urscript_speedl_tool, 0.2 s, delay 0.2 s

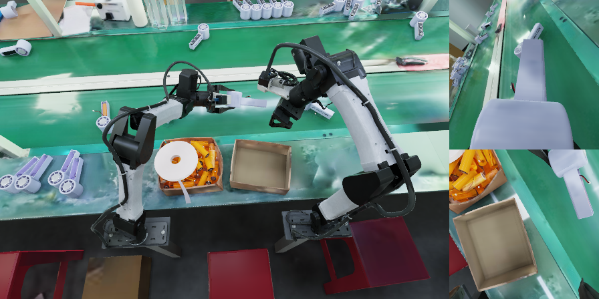R 148 600 440, -37 90 21, 45 -2 89, 92. L 12 750 609, 93 30 20, -4 64 -77, 59. Camera 899, -2 89 46, 100 2 0

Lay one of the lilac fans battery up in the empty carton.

speedl(in_tool([0.035, -0.058, 0.019, 0.16, 0.05, -0.29]), a=5) # right
rq_move(0) # right
speedl(in_tool([0.123, 0.052, -0.006, 0.05, 0.18, 0.61]), a=5) # left
rq_move(206) # left
